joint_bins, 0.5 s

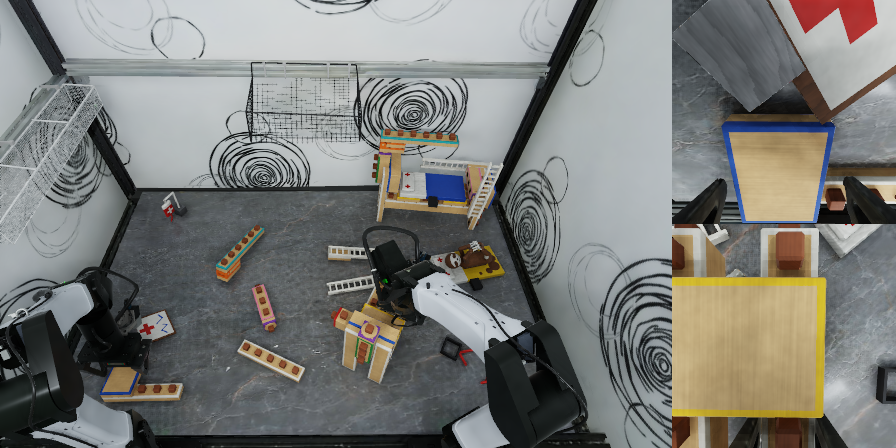R joints 26 85 55 -46 17 51, 289 -220 92, 34 -17 -93, -47 -89 -1, 32. L joints 24 89 48 -61 -6 21, 170 398 38, -23 0 -97, 1 -100 0, 83. Camera -131 -49 897, 64 -2 -77, -1 -100 1

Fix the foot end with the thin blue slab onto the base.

128 128 128 128 128 128 0 129 130 121 135 128 130 238
